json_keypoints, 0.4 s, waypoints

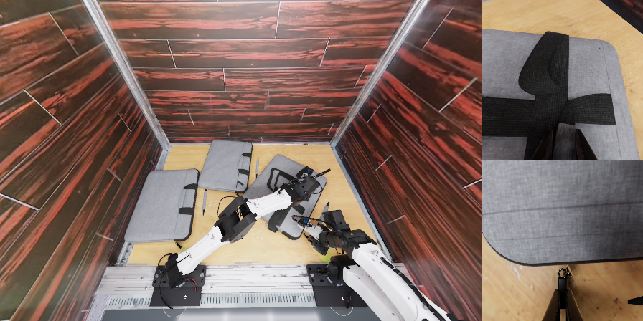R 127 -251 17, 22 24 -95, 77 -64 1, 8. L 361 -254 72, 59 -46 -66, -57 -82 6, 20. Camera -46 59 801, 63 0 -78, -1 -100 -1
{"right": {"points": [100.7, -279.9, 130.4, 116.0, -242.0, 16.7, 137.4, -260.0, 17.1]}, "left": {"points": [289.8, -197.9, 150.9, 349.8, -269.9, 73.4, 372.3, -237.5, 70.9]}}

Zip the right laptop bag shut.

{"right": {"points": [82.3, -258.4, 135.7, 88.5, -238.1, 17.2, 102.7, -252.2, 17.2]}, "left": {"points": [292.4, -196.8, 141.4, 360.2, -259.4, 64.1, 370.4, -242.4, 61.9]}}
